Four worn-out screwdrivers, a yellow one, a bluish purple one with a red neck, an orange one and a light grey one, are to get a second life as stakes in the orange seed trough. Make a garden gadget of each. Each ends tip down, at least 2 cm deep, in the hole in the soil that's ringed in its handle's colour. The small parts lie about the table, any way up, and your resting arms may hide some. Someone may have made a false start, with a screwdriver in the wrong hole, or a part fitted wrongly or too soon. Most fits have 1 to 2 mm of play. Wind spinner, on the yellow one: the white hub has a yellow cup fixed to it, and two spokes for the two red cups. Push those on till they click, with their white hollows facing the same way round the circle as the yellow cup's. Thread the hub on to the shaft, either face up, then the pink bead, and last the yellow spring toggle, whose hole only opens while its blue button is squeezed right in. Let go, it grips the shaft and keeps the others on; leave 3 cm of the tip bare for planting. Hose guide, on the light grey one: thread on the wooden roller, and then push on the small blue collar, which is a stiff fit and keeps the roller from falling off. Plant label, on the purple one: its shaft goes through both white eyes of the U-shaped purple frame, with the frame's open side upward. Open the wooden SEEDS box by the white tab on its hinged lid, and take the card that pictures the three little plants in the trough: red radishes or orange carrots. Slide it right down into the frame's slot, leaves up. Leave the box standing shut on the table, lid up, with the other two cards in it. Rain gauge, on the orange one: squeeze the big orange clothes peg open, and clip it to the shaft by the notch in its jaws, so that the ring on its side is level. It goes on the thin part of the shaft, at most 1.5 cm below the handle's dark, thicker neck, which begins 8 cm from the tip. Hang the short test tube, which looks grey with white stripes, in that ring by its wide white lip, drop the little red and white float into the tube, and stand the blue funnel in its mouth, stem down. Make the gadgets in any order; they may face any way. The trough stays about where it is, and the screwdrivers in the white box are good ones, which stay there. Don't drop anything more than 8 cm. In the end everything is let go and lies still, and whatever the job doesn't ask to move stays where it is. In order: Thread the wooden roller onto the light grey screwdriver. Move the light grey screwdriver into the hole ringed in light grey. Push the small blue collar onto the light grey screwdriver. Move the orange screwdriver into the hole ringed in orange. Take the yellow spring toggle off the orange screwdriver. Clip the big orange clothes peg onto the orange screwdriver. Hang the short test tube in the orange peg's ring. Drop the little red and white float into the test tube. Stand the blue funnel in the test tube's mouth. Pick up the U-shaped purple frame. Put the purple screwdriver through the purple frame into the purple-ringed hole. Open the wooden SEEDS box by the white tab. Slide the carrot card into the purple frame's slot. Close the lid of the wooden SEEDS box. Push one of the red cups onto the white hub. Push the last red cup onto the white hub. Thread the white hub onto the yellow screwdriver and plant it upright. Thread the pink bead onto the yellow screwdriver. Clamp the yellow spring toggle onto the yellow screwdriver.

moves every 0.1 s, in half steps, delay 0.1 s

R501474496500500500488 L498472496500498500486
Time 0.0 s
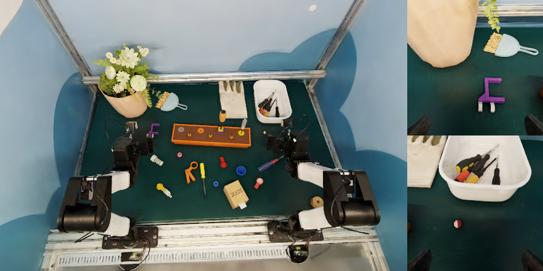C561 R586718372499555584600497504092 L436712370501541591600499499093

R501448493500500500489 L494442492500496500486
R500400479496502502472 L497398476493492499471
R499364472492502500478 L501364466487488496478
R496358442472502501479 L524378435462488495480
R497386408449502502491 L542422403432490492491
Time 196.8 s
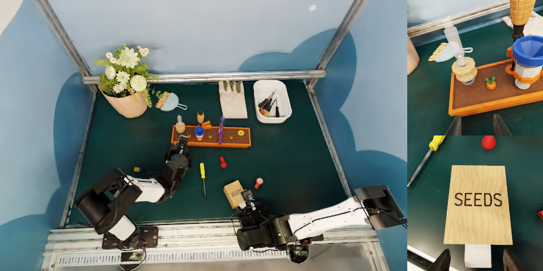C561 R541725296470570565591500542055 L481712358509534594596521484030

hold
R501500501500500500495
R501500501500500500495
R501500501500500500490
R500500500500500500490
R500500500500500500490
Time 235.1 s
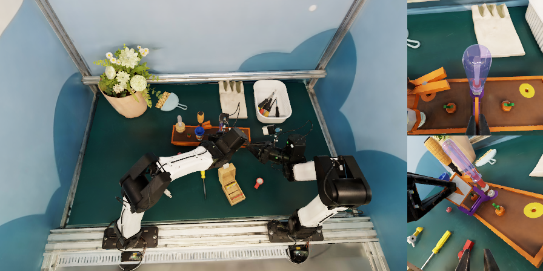C561 R549712356416526548554556563016 L523705369506558581600501492002

L503526503
L503524500
L501516499
L501506499
L501498501
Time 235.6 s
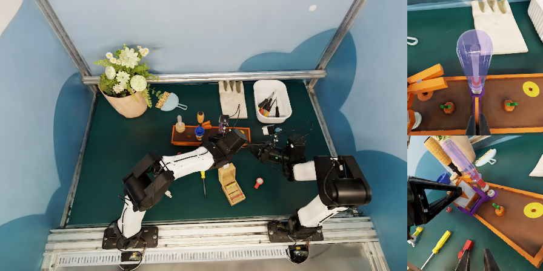C561 R549712356416526548554556563016 L523709369506559580600502492002

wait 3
L501508501
L500518503
L500526503
L499530504
L499522504
L499510504
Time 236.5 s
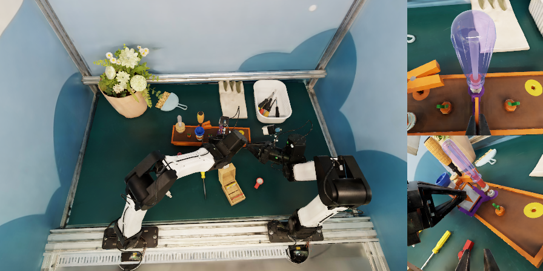C561 R549712356416526548554556563016 L523712369506559580600501492002

hold
hold
hold
hold
hold
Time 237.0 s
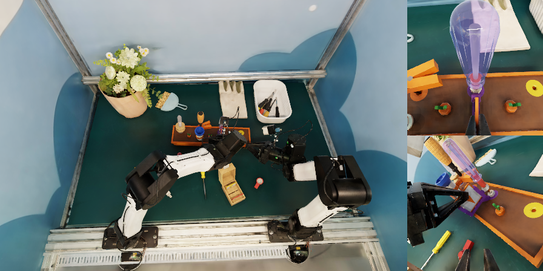C561 R549712356416526548554556563016 L523713370506559581600501492002

hold
hold
hold
L500500500500500500514
L500500500500500500513
L500500500500500500510
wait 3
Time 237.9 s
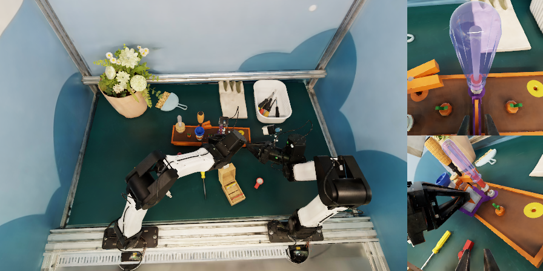C561 R549712356416526548554556563016 L523713370506559581600501492014

L499492489
L500482479501498499500
L505468453497508506500
L508450432495516509500
L509438427490530520500
L510436436484542529500
L509446449476558541500
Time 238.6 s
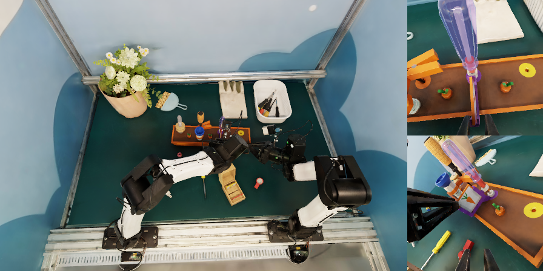C561 R549712356416526548554556563016 L524710362509563578598507483014

L512456454471572550500
L513456450466594555495
L507454442462608560495
L502456432460624556495
L502458423457636550500
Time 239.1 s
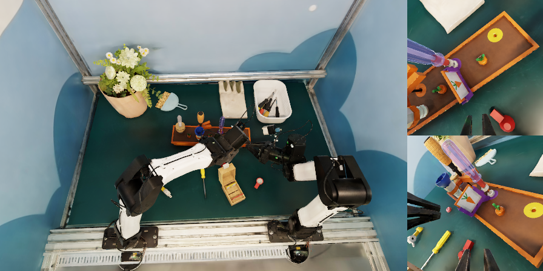C561 R549712356416526548554556563016 L527706356519580557573527438008

L497472417457644539500
L496482412456648530500
L492508414456638519495
L486520414455628511495
L488520418459608498500
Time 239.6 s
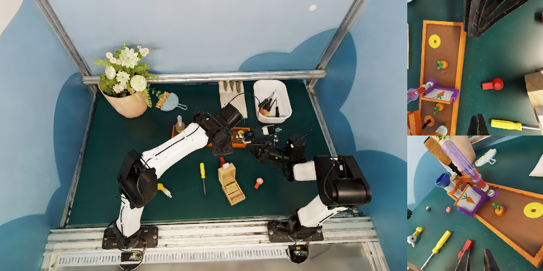C561 R549712356416526548554556563016 L526700348531593517501518402000

L491508427464592489500
L498502434471578482500
L503498440475568477500
L500508449478554477500
L498514458478542480500
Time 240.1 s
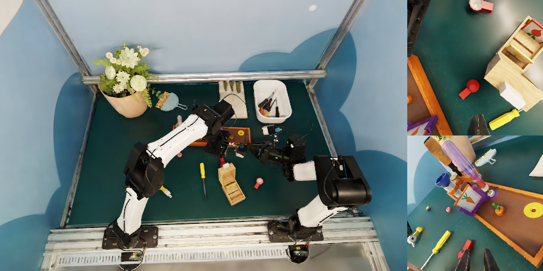C561 R549712356416526548554556563016 L524704341536592485453504412000

L498536463481528485500
L497558468480516492500
L506546457481508497500
L520518454486502495500
L532480438490500493500
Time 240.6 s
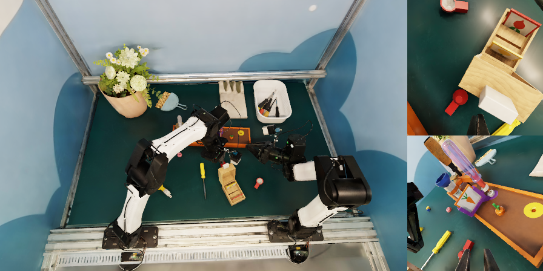C561 R549712356416526548554556563016 L522713337537589474442500418000

L543456420490500493500
L549446404491500492500
L549440399494498492500
L546456399494498492500
L545476400494496492500
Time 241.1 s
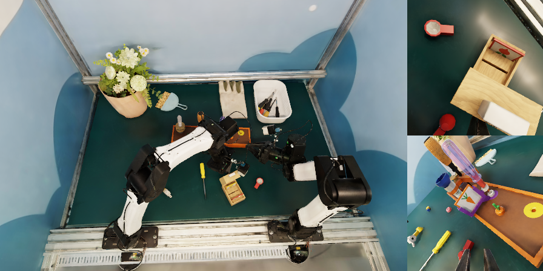C561 R549712356416526548554556563016 L529713325536589472441499419000

L542502409494498492500
L540516417495498493500
L537514436497500492500
L533510449498500490500
L525498469498498490500
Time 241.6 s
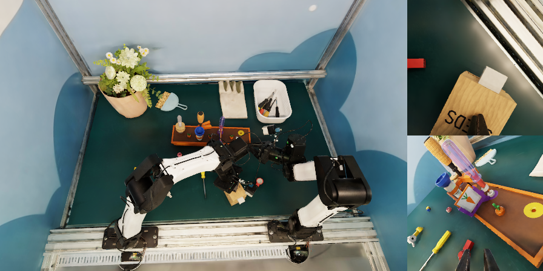C561 R549712356416526548554556563016 L535720309536588470439498421000

L519494479500498492500
L510498480
L508504480
L505504480
L505504480
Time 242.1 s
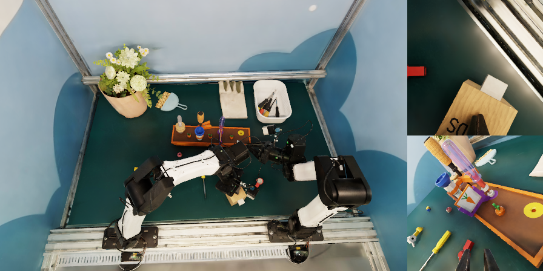C561 R549712356416526548554556563016 L537720308540587471440501420000

L502504480
L500504479
L498504479
L498504479494500503500
L498504479494500503500
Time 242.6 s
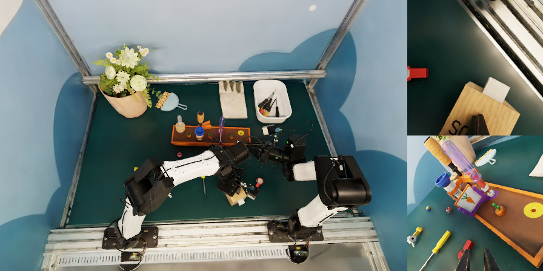C561 R549712356416526548554556563016 L538720308541587472440502420000

L496504480494502503500
L495502485496502504500
L494502489496502504500
L492502490496500504500
L491502492496500504500
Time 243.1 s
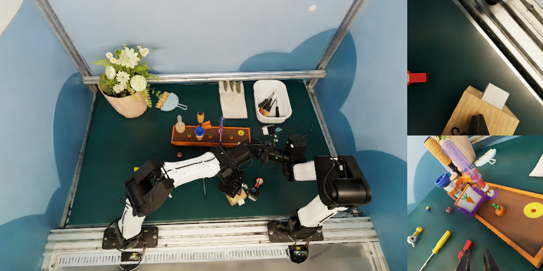C561 R549712356416526548554556563016 L539720307542586472440503420000

L491502492496500504500
L491502492
L491502492
L491502495
L491502495
L493502496
L494502497
L494502500
L496502502
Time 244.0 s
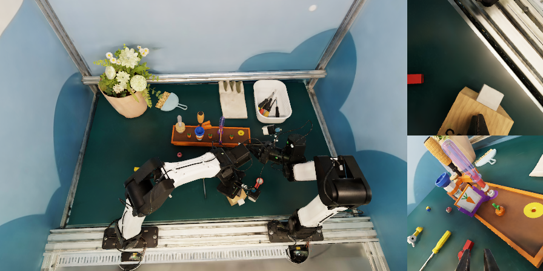C561 R549712356416526548554556563016 L538720306541586470440501420000

L496502502
L496502502
L497502503
L497502503
L497502503
hold
L497502503
hold
L493480510498484509500
L488460516494466516500
L472438537495432514514
L466416558502404507508
L464404578510380495512
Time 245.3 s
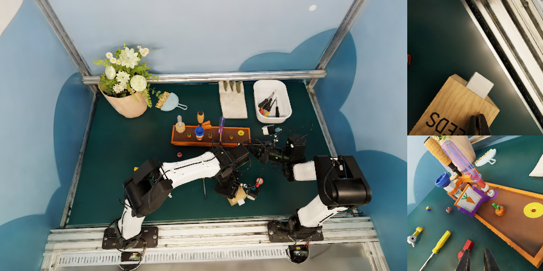C561 R549712356416526548554556563016 L532720305533590472455488411006

L471396601516364485505
L474412612520354481513
L479426616522350479509
L480444614522350476516
L479450613523350475512
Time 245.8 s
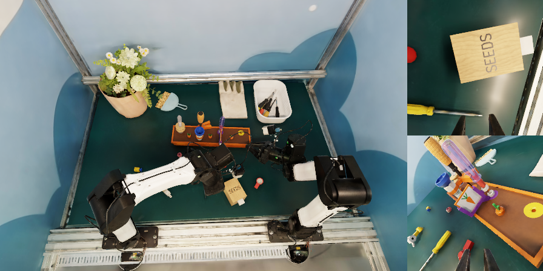C561 R549712356416526548554556563016 L517712314531595504532494405024

L477466609523352472512
L477474606526354472507
L481490599524364473500
L482504594524374476500
L487520586519394482500
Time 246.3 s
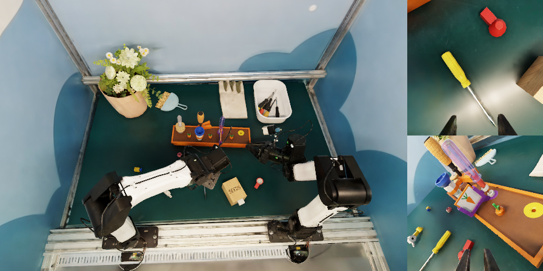C561 R549712356416526548554556563016 L506715325511595530591502459039

L488526578516410485500
L501512571519432485500
L514496564520450483500
L527478557520470481500
L532470554520480481500
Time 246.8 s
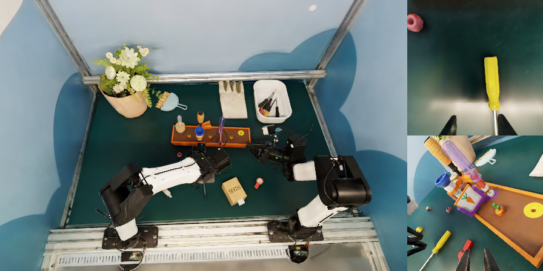C561 R549712356416526548554556563016 L499725331491594533600508502039

L532468551520488481500
L534468549519490482500
L535470548517492481500
L535470548517494481500
L533474541516496482500
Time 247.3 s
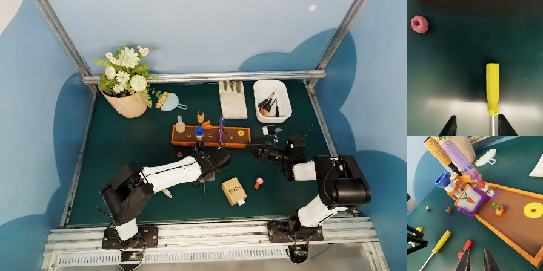C561 R549712356416526548554556563016 L500723333492593535600505508039

L527482530512498487500
L521490519508500491500
L513494512505500494500
L506498505
hold
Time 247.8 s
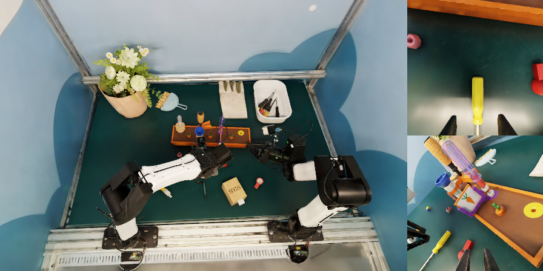C561 R549712356416526548554556563016 L503721337497592540600500509039

hold
hold
L497502497
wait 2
L497502497
hold
L499518504
L499534510
L498554514
L495566514
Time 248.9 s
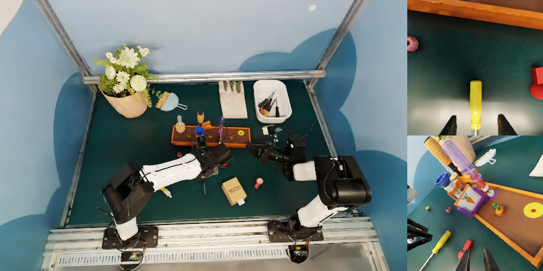C561 R549712356416526548554556563016 L503723338497591541599499510039

L498560511
L503548511
L506534508501502499500
L505528507
L501522501
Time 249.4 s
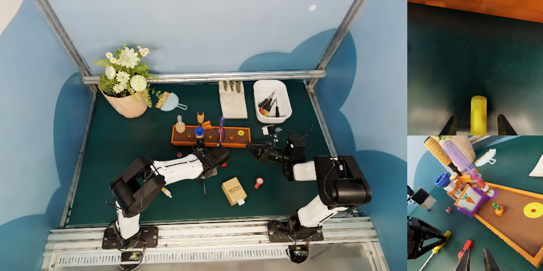C561 R549712356416526548554556563016 L502732341496591540599500511039

L499516499
L497512497
L496510496
L494510495
L494510495
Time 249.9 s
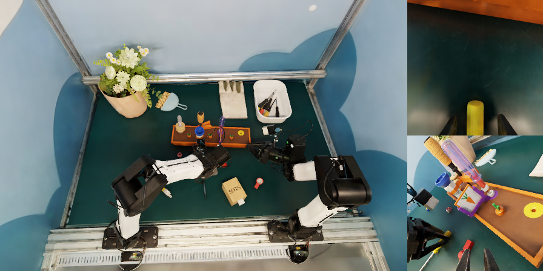C561 R549712356416526548554556563016 L503733342496591541599499511039

L498508496
L500504497
hold
hold
hold
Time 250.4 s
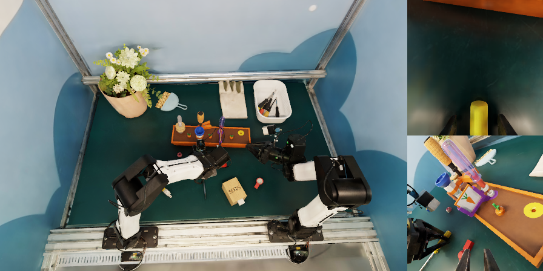C561 R549712356416526548554556563016 L502734341495591540599500511039

L501498499499500499460
L501498499499500499461
L501498499499500499482
L501498499499500499485
L501498499500500497485
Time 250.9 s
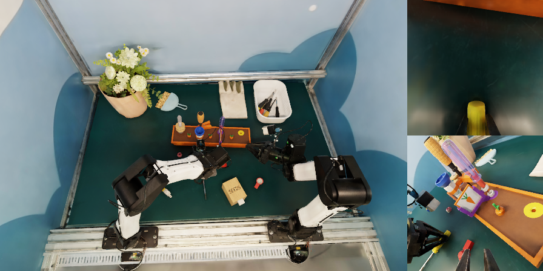C561 R549712356416526548554556563016 L502734341496591540599500511016

L501498501500500497485
L500488500
L500478500
L500458500
L501436501
L504428504
L507428507
L506448505
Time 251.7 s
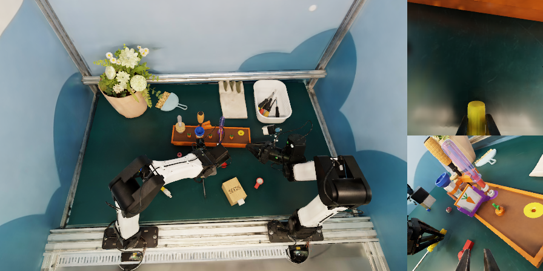C561 R549712356416526548554556563016 L502730341496592539599500511015

L501466501
L501474501
L506472505
L507472507
L507472507
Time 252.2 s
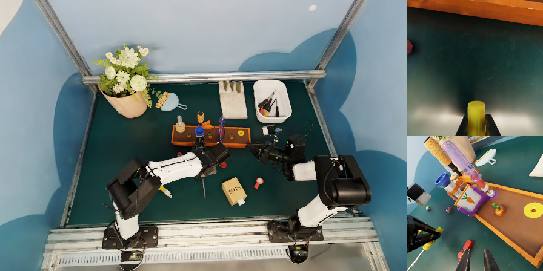C561 R549712356416526548554556563016 L502728340495592539599501511015

L507474507
L506480505
L503490503
hold
hold
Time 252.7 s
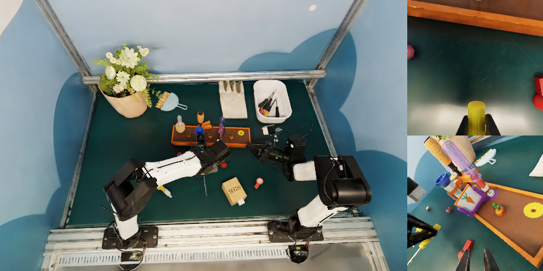C561 R549712356416526548554556563016 L503724341497591540599498511015

hold
L515506487497540506490
L528510472495582509490
L542510457499614504490
L554510449503632497490
L561506453507630493490
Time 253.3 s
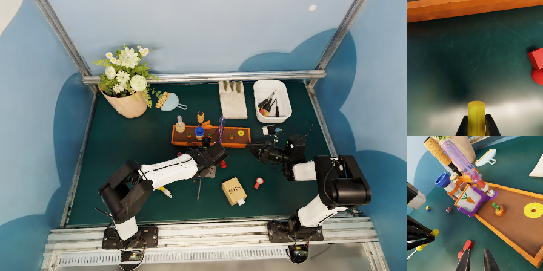C561 R549712356416526548554556563016 L504725337507593536597502477015

L566502463511624488490
L558500472511604488490
L547500478511588488490
L535500486508564491490
L528500490505546491490
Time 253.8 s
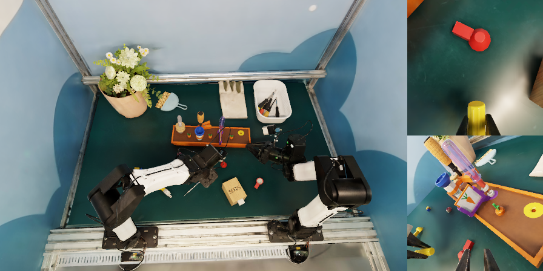C561 R549712356416526548554556563016 L511726330530592526564501423015

L521502492504528493490
L515502495501516493490
L514504496501510493490
L511504497501506493490
L510504498500504494490
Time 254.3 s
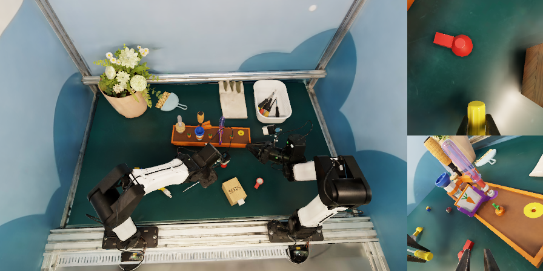C561 R549712356416526548554556563016 L513725329535591523552501415015

L507504498
L506502500
L503504500
L500504500
L499506499
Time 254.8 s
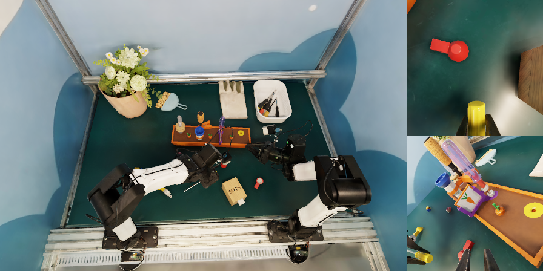C561 R549712356416526548554556563016 L514725329538590522551500414015

L499504499
L499504499
L499504499
L499504499
L499504499
L499504499
L497522500
L499540501
L499548501
L500544503
L505526507
L508516510505500494490
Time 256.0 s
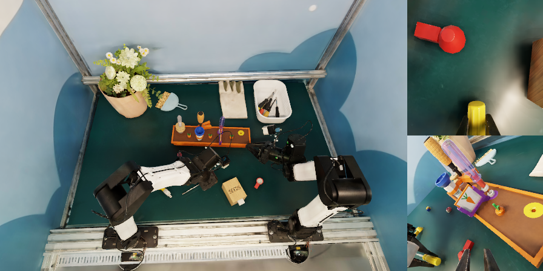C561 R549712356416526548554556563016 L513733328536591520551500414015

L506508508504500496490
L505504507
L503502506501500499514
L503500506501500499513
L503500506501500499511
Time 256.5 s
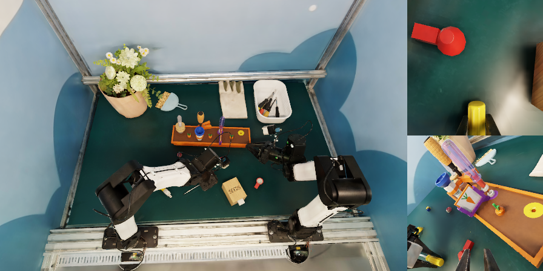C561 R549712356416526548554556563016 L514734329537590522551500414021

L503502503
hold
hold
L497490497
L493478496
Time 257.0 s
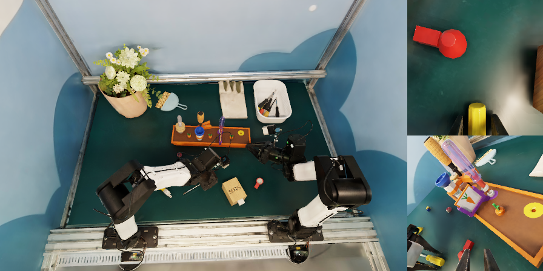C561 R549712356416526548554556563016 L514734329538590522551500414027

L488458492
L481436488
L484428488
L488430492
L493452493
L496470496
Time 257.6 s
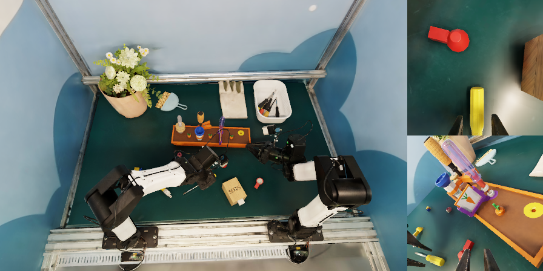C561 R549712356416526548554556563016 L511727328537590522551500414027

L496478496
L499476499
L501474501
L503474500
L504476501
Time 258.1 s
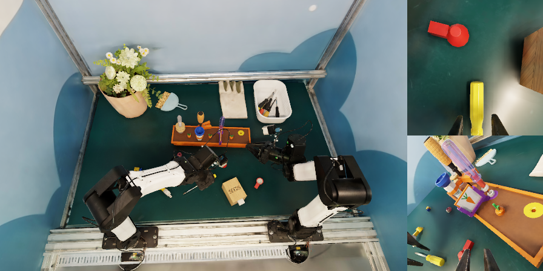C561 R549712356416526548554556563016 L510726327536591521551500414027

L506482503
L503492500
hold
hold
hold
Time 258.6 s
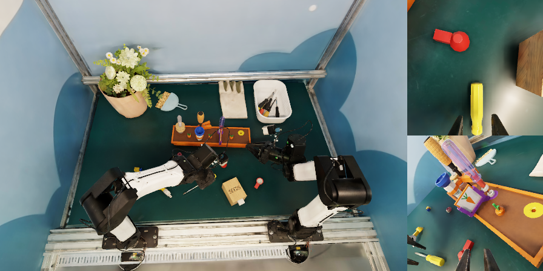C561 R549712356416526548554556563016 L511723327538590522551500414027

hold
R511506515499522480500 L484480494483470495500
R520512532497546462500 L467456489466440493500
R508504521493560442508 L433436482446408494500
R492498500487564431508 L405430476432390498500
R462514474479560427509 L378454462421380504507
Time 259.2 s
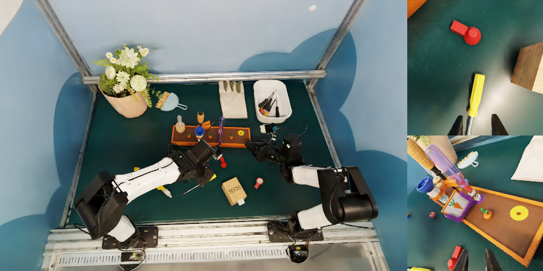C561 R547710358430538561571546553022 L506715328536591519571487431027

R450532460474558422505 L363480449410376510507
R444570446469548421500 L357506440406374512506
R450592442469540421500 L360514440406372512500
R481594458477534433500 L364524441410376510500
R503578470483528447500 L368530443413380510500
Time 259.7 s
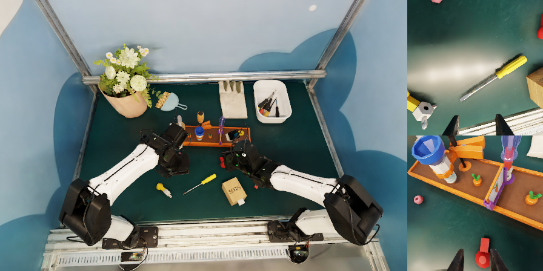C561 R524715346461568562590515540028 L481710326528596500595472511035

R525542490493524466500 L388550442424400509500
R526512502501518482500 L408568441430416509500
R519498506502514491500 L439570445442442507500
R512496505503510494500 L457562455455458505500
R507494504503508497500 L477540466470476503500
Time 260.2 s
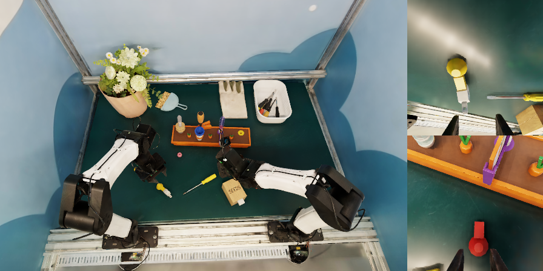C561 R525723344479577560595501532028 L461718322531593482572490569035

R504494504503506497500 L490526472479486502500
R503496503 L497518476485492502500
L497518476485494502500
L496518475483494504500
L496516475483496504500
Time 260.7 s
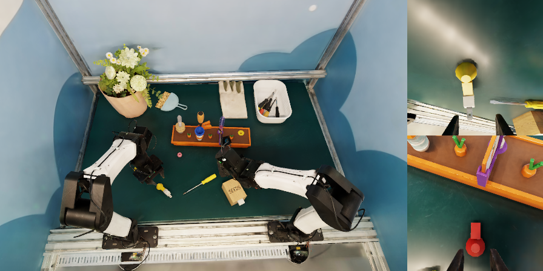C561 R526722344482577561596499529028 L459720321533592480567493574035

L496514478485496502500
L496508483490498502500
L498502487493498502500
L498500490
L498498493
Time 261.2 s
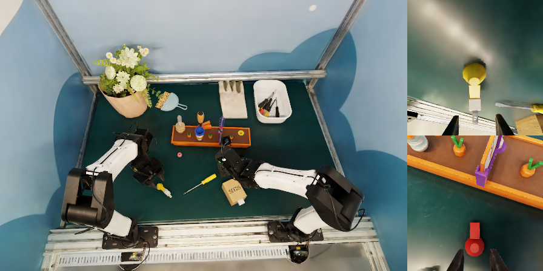C561 R526722344483577561596499529028 L459722319532591475565498576035

L498500496
hold
hold
hold
R493524510500498500509 L507526495
R491548522500498500510 L514550491500498500500
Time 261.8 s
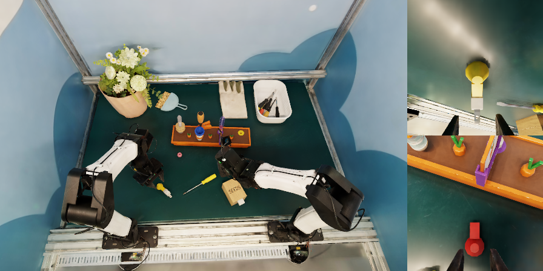C561 R526723344483577561596499529030 L459722318532591474565499576035

R489560530501498501507 L518566492
R486556533 L521566503507500498500
R489536530505498507500 L522550517511502497500
R488524525505498507500 L518538522514502496500
R492510515505498507500 L511536512510504501500
